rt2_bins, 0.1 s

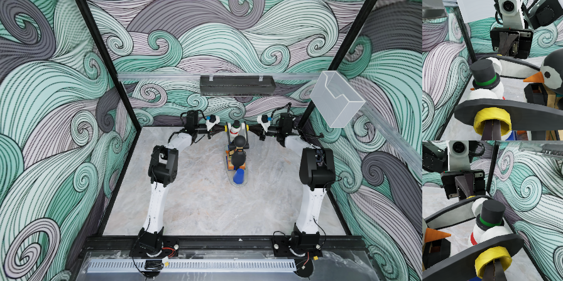R 525 -145 210, 32 94 -12, 94 -29 20, 0. L 527 -6 201, 14 -98 -10, -97 -12 -20, 0. Camera -138 68 869, 66 -1 -75, 0 -100 0

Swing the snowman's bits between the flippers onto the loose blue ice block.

0 128 127 128 129 128 129 255 127 130 128 128 129 126 255
